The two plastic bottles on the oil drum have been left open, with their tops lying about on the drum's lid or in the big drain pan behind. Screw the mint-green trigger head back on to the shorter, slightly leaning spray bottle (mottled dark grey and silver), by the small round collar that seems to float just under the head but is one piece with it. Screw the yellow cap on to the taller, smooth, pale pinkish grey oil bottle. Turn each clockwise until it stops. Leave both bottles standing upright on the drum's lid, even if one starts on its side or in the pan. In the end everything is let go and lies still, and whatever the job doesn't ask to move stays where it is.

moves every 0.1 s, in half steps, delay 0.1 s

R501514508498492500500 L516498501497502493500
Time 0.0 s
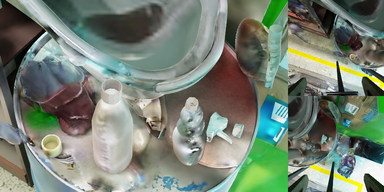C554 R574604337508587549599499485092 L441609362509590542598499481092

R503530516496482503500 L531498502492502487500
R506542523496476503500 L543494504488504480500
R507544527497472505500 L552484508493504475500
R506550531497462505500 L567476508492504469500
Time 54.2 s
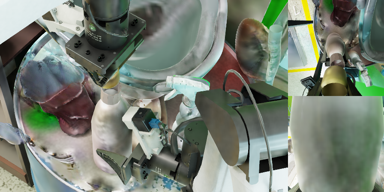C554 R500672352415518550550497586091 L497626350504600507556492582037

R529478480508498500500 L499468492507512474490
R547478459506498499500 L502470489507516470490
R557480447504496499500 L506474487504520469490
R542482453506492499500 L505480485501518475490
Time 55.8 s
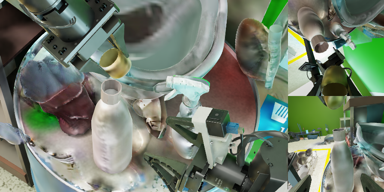C554 R519645337412501547547511588082 L501618348560580502563451561037

R514424497489490518494 L517468472508532456490
R510434498493492516500 L514472475507526462490
R509428496489492516495 L513470471506528458490
R511426494483492517495 L514466469510532453490
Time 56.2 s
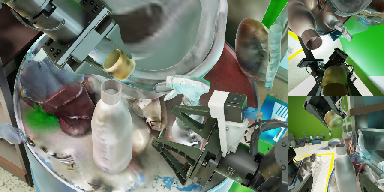C554 R520636336411495545543519588074 L503617347571570496560441554037

R515408493485492517492 L514464467510534447490
R515410491483490517494 L514464467510536445490
R511438496484492513500 L511464470510528455490
R509450496480492512500 L511468471508526456490
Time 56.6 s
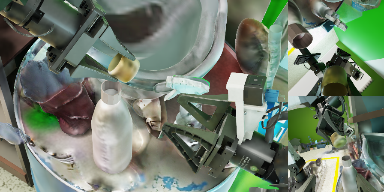C554 R522622335409490541538525589067 L504616345583555488554430546037

R510452498483494509500 L509472474508526458490
R509444496491494506500 L508476476506524458490
R506452501489494506500 L512476477506526454490
R503460506487492505500 L514480479503528453490
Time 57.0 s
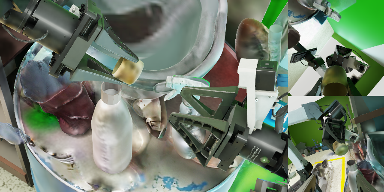C554 R522616334409489539533534588067 L506615344589542481546421540037

R503470507491494504500 L511482482503522461490
R500478508494496503500 L508484486502518467490
R494486509 L504482487503514471490
R488486512503500504500 L504486489503514471490
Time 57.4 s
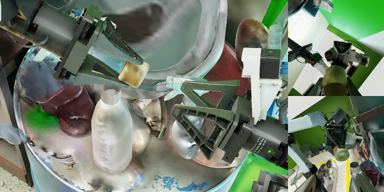C554 R522614334408489538530541586067 L508614342591531473539416537037

R486482515507500503500 L504488489501512473490
R487480517511502502500 L504488489501512473490
R491482518509504502500 L502488489500510478490
R497482517511506502500 L500490492501508482490
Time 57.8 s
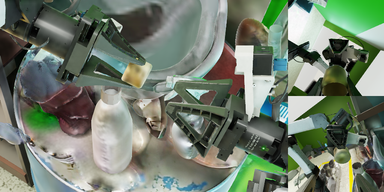C554 R520614335407488536528543586067 L509613341592524470534413535037

R501482514510506500500 L499490492501506486490
R500484512510504500500 L499490492501506486490
R500484510510502498500 L499492494502504487490
R500484508510502498500 L499492494500504488490
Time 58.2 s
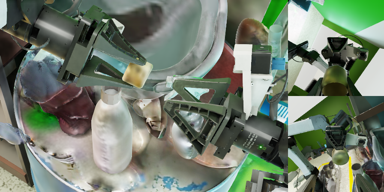C554 R519614336408487537529543586067 L509613341593522469532412534037

R501488508508502499500 L497492494500504490490
R501494506 L497492496500502492490
R501496504 L498496498
hold
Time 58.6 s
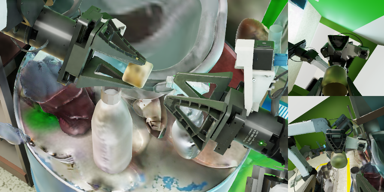C554 R520612336408486537530539587067 L509613341593518468529410534037

hold
hold
hold
R485504507496498501500
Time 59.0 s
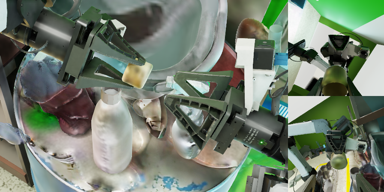C554 R520612337408486537530539587067 L509613341593517468528410534037

R472508515492498500500
R463504517
R463492517507502497500
R467490518512504498491
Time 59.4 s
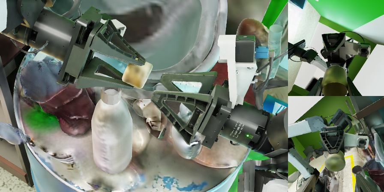C554 R513615339407490535527548583067 L509613341593517468528410534037

R475494519510504498491
R483500517506504499500
R485504517
R486502513
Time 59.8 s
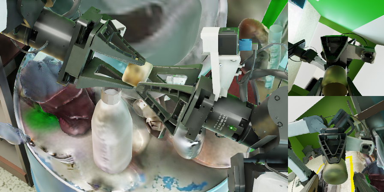C554 R509614342407489536528545585058 L509613341593517468529411534037

R490500510
R493500507
R495502505
R495502505
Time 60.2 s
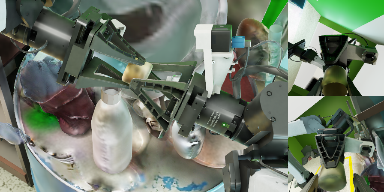C554 R508614343408489537528545585058 L509612341593517468528410534037

R496502503
R500494500502500500500
R501488494504500499500
R501488494504500499460
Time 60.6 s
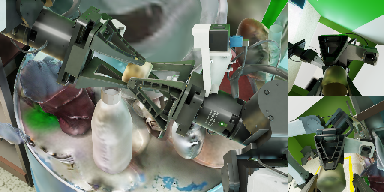C554 R507614343408489537529545584058 L509612341593517468528410534037

R500488492506500499460
R502490498506502501463 L501498496
R504490499504502501463 L501498496
R504492499504502501463 L501498496
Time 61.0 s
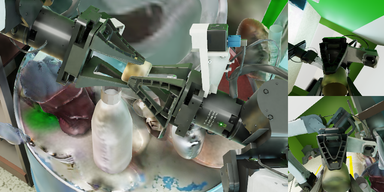C554 R507614342407490536528545585037 L508613341593518469529410533037

R504492499 L501498496
R504492499 L502498498
R504492499
R504494499
R504494499
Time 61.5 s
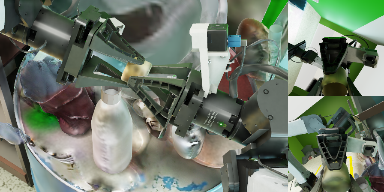C554 R507614342407489535527544585037 L508612341593518469529410533037

R502496500
R502496500
R504496501
R502496502
R502498502
R502500500 L502494502506502499523
R500502500498500500490 L505486503517502495523
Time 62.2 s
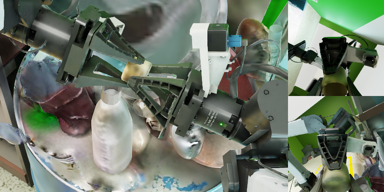C554 R507613342407489535527543586037 L508612341593518469528410533039

L505486505517502495527
R498514500492498500490 L503488507515502495508
R498514500492496500490 L503490506512502498500
R498516498490496500490 L503490506512500498500
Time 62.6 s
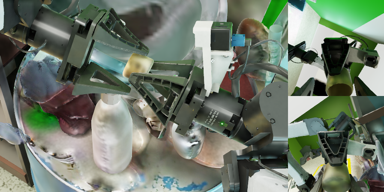C554 R507611342408487537529541587037 L508612341593518469528409531066

R496516499490496500490 L503488507512500498500
R496516499492496500490 L503488507510500498500
R498514498494496499490 L494478509512500498500
R498514498493496497490 L486472513512500498500
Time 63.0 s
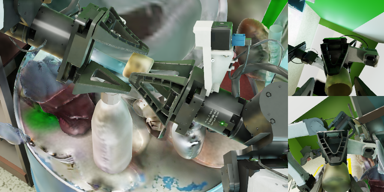C554 R507612342408487536528542586037 L508610341593518468527408529066

R498510498496498499490 L473480521514500497500
R498504498 L463496531514500497500
L451526544520500500500
L446544551531500504500
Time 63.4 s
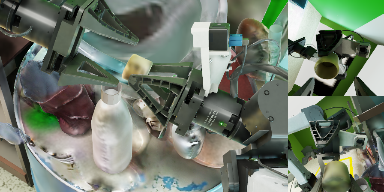C554 R507613342407488536528544585037 L502607341593519468530411535066

L463542542535502502500
L475548531520500507500
L480552522500496510500
L476564523483492515500
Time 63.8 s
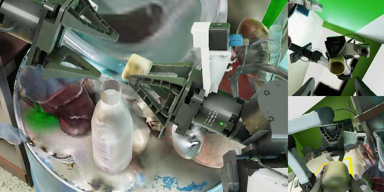C554 R507613342407488536528544585037 L497611346593523472531408524066

L475578521471488518500
L471586522459486522500
L467586520450484524500
L465586519444482525507
